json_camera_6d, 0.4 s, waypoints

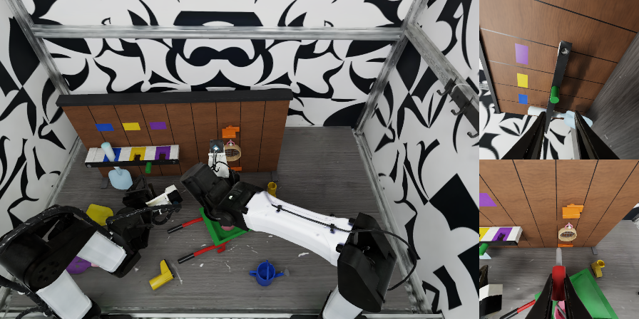R -55 36 783, -5 -35 94, 100 -3 4, 16. L -280 70 866, -9 -76 64, 22 61 76, 44. Camera 870, 2 -63 -78
{"right": {"position": [-0.055, 0.036, 0.783], "rotation": [-0.014, -0.938, -0.347, 0.999, -0.028, 0.038], "gripper": 0.016}, "left": {"position": [-0.280, 0.070, 0.866], "rotation": [0.972, -0.207, -0.115, 0.221, 0.613, 0.759], "gripper": 0.044}}

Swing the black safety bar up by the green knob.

{"right": {"position": [-0.054, 0.035, 0.784], "rotation": [-0.008, -0.936, -0.351, 0.999, -0.023, 0.038], "gripper": 0.002}, "left": {"position": [-0.276, 0.067, 0.864], "rotation": [0.973, -0.188, -0.134, 0.222, 0.606, 0.764], "gripper": 0.044}}
